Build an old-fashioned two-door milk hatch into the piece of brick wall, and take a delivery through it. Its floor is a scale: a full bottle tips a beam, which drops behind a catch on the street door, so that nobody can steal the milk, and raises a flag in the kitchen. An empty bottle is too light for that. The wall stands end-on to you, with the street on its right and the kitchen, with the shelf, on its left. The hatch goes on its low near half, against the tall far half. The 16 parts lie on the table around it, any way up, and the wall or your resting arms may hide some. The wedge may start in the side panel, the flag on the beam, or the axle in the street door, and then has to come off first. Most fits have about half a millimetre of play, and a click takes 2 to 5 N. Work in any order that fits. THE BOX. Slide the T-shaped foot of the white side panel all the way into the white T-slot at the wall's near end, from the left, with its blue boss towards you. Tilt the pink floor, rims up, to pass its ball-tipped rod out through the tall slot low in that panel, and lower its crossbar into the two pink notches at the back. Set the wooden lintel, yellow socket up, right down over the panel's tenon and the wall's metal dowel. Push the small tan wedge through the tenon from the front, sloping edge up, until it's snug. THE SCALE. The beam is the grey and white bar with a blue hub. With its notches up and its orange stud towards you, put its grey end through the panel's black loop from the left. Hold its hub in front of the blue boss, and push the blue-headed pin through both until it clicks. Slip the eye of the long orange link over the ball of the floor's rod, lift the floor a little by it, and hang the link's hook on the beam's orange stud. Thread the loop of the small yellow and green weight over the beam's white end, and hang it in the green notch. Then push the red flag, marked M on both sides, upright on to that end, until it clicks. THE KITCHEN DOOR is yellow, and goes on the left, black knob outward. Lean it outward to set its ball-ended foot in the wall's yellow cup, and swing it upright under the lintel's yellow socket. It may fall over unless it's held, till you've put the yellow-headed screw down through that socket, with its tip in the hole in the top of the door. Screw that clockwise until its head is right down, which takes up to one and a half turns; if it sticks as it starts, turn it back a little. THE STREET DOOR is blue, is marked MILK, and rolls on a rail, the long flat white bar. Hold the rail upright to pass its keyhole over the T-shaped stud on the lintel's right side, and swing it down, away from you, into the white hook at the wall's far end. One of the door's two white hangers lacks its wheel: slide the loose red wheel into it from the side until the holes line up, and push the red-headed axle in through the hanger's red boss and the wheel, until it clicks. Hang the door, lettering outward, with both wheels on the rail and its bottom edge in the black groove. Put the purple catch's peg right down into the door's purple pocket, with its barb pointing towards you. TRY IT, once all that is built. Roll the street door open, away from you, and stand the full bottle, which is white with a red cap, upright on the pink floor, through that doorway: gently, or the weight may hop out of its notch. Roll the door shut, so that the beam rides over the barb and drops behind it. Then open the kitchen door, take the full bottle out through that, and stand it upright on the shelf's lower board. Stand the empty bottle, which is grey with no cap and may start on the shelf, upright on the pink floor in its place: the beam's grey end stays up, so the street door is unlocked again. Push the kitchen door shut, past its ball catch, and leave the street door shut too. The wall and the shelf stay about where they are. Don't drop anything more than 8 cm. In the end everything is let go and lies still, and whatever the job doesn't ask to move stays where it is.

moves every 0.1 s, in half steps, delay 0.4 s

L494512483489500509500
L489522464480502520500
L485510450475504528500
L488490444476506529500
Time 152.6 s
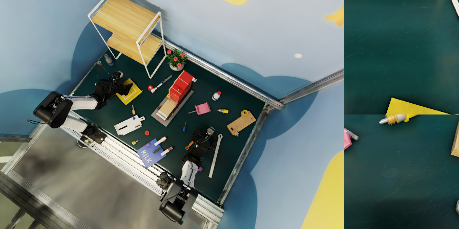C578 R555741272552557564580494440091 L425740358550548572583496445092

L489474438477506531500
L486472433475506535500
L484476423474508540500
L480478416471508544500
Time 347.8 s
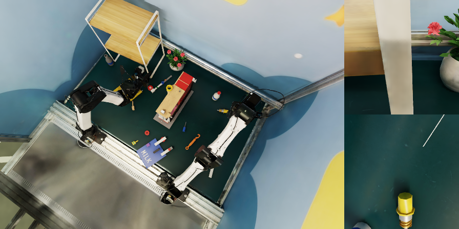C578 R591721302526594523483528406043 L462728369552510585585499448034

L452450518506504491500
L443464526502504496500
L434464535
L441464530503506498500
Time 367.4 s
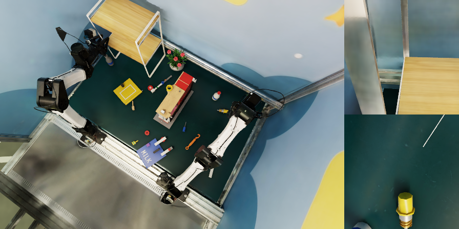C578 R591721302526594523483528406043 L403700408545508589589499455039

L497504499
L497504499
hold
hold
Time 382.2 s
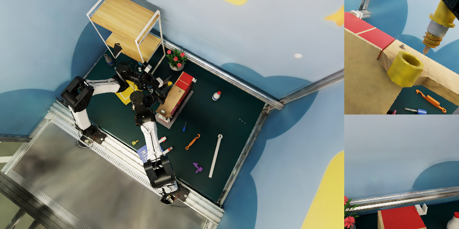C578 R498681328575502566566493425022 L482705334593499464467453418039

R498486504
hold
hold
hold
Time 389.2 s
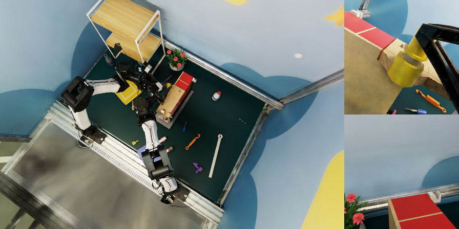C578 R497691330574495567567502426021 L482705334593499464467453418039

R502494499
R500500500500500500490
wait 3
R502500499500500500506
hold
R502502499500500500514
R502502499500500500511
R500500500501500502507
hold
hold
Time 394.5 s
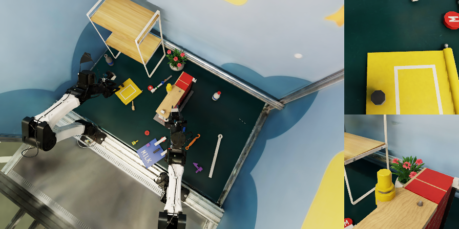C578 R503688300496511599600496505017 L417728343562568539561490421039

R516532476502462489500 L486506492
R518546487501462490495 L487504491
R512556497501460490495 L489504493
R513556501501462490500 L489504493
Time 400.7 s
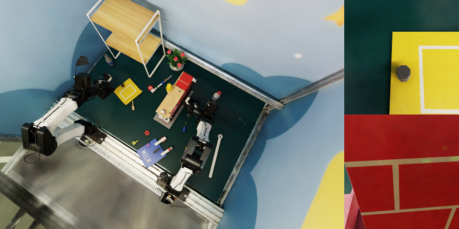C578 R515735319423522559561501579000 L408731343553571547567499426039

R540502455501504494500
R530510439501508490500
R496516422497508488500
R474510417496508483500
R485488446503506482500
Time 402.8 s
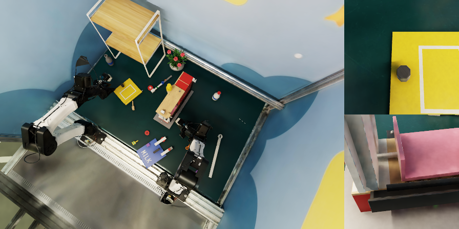C578 R505746289429539559564501577000 L408731343553571547567499426039

R508486497
R508486497
R508486497
R508488497
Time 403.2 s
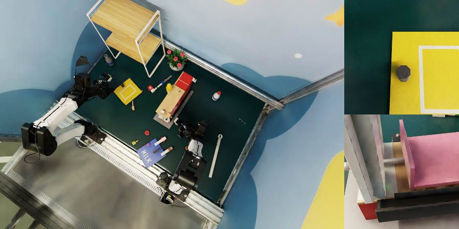C578 R503746289429539558564502577000 L408731343553571547567499426039

R506494498
R504500500
hold
hold
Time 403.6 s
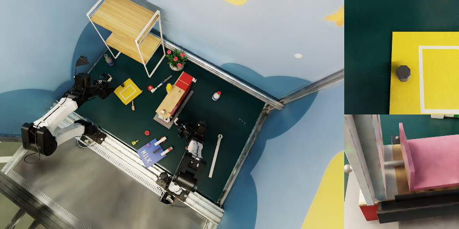C578 R503744289430539559564501576000 L408731343553571547567499426039

hold
R495500510501502502500
R490500521
R486502519
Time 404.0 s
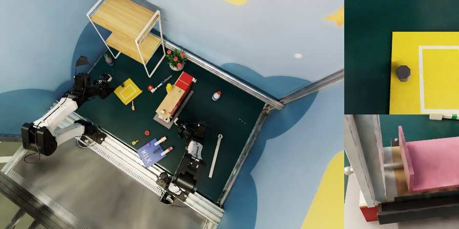C578 R504744289430540559565500576000 L408731343553571547567499426039

R482508513
R482512509
R484516508
R484516508
R484516508
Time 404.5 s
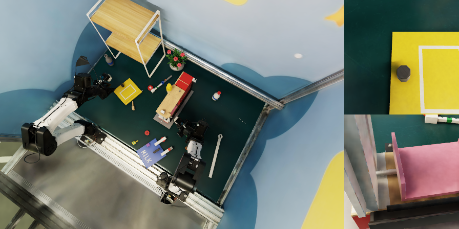C578 R503743291431539561566499575000 L408731343553571547567499426039

R479516508
R473516510
R469514510
R464514511498492501500
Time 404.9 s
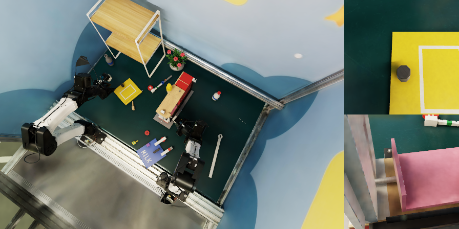C578 R502743292432539562567499574000 L408731343553571547567499426039

R463514509498490501500
R464512506501490502500
R465512505501490502500
R465512505501490502500
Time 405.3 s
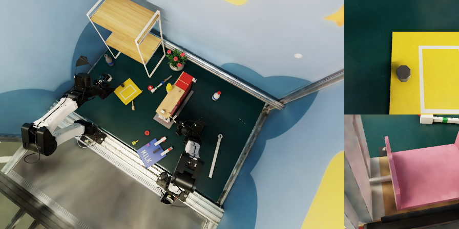C578 R502744293434540563569500572000 L408731343553571547567499426039

R465512505501488502500
R465510505501488502500
R465510505501488502500
R465510505501488502500
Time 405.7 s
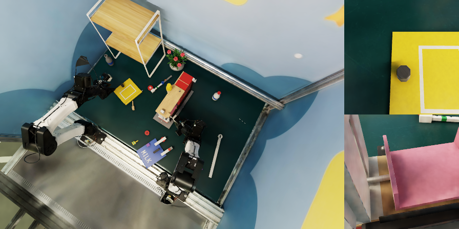C578 R502744293434540564570500572000 L408731343553571547567499426039

R462510507501488502500
R459510510501486502500
R455512512501486502500
R452512514501486502500
R448512514501486502500
R446510515501486502500
R451508512502486503500
R456506509502486503500
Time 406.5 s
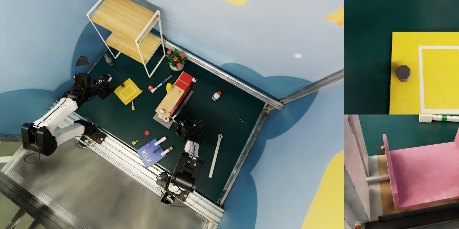C578 R502744293434540564570500572000 L408731343553571547567499426039

R459506507502486503500
R461506506502486503500
R461506506502486503500
R461506506502486503500
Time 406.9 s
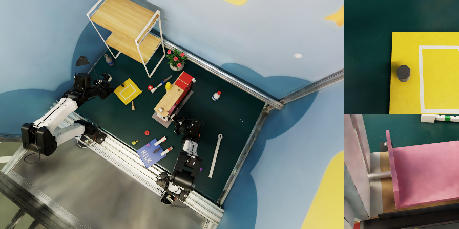C578 R499745294434541563570500572000 L408731343553571547567499426039

R461506506502486503500
R461506506502486503500
R474506500499490503500 L502510499
R487506494498492501500 L505518497
R501506487497496502500 L503518498
R515504479497498502500 L503512501
R515500483 L504502507
R519492481 L504502507
R515486479 L503502505
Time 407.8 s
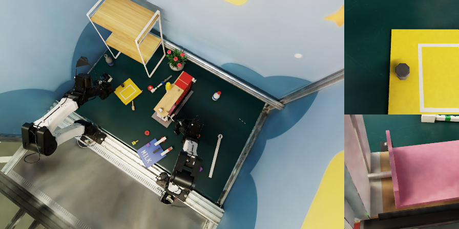C578 R499745294434542563569501572000 L408732342553571546567499426039

R515480479504494502500 L502504503
R513480480504494502500 L502504503
R508484486504494502500 L503506501
R505486490504494502500 L502504499
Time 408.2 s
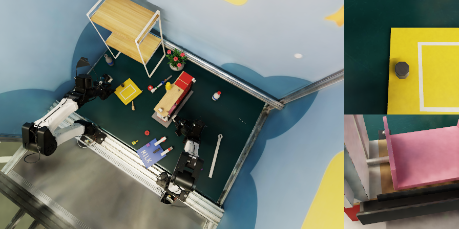C578 R502746292435543563570503571000 L408733342553571547567499426039

R506484494506494501500
R510480496507496500500
R513478499507496500500
R510478501507496500500
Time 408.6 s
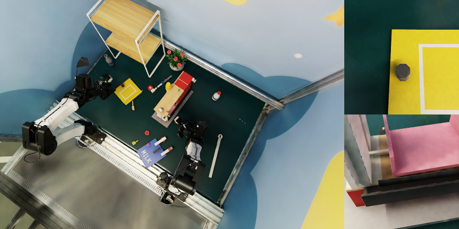C578 R505745290436543563571503571000 L408733342553571547567499426039

R506480501507494500500
R499482503508494502500
R500482504508494502500
R500482504508494502500
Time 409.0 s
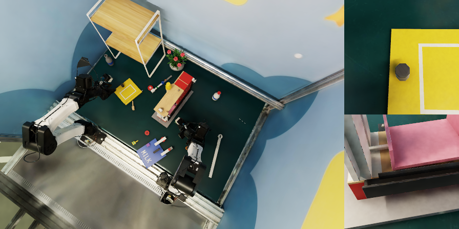C578 R507744288436544563571503570000 L408733342553571547567499426039

R502482506507494500500
R500484504507496500500
R499490503
R497496499
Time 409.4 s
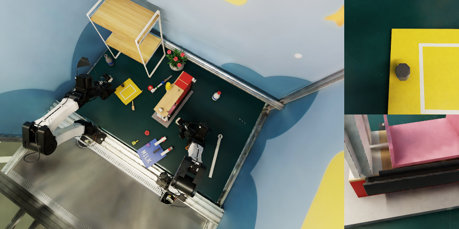C578 R507744288436544563571503570000 L408733342552571547567499426039

hold
hold
hold
L513510525506500498500
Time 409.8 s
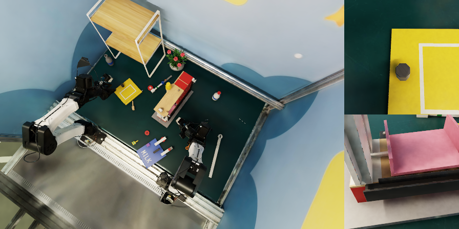C578 R507742289434541563570501572000 L408733342552571547567499426039

L528518548512498497500
L538536556511496498500
L539538554508496497500
L533528548510496496500
R499504498 L520510539511496495500
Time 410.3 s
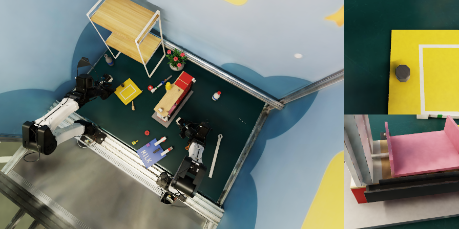C578 R507742289434541563569501572000 L409734343553571547567500426039

R499504498 L516506533510496496500
R499504498 L515510524506498498500
R499504498 L515518516500500500500
L511520514
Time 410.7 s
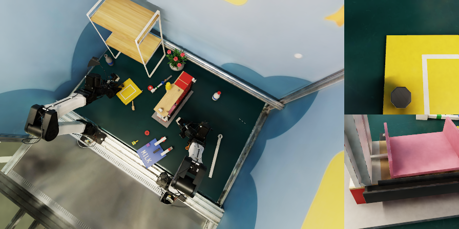C578 R507741289434541564569500572000 L414743348552572546567499426039

L508508516
L509504518
L511504517502498499500
L512510516
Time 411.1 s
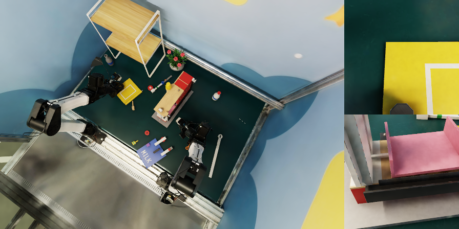C578 R507742289434541563569500572000 L416745350552571547567500425039

L511512514500500500500
L509504518
L507502515
L505502511
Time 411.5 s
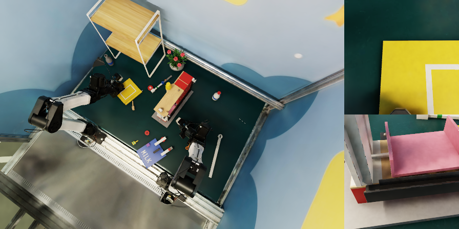C578 R507742289434541563569500572000 L417748350552572546567499425039

L504502510
L504502510
L504502510
L501502509
